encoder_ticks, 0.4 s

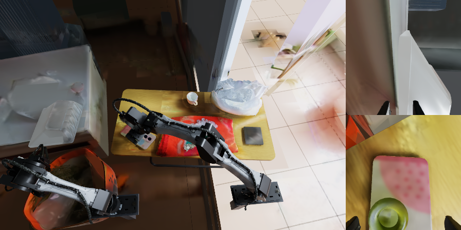R joints 58 148 133 -45 2 4, 329 213 45, 30 40 -86, 81 -59 0, 92. L joints 71 142 57 74 69 -81, 294 675 19, 100 2 -7, 7 2 100, 26. Camera -141 48 968, 51 -2 -86, -8 -100 -2
2713,3734,3562,1537,2076,2095,92,2855,3662,2698,2890,2836,1128,26

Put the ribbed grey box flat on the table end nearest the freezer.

2712,3749,3540,1557,2074,2095,93,2854,3667,2700,2913,2824,1107,14
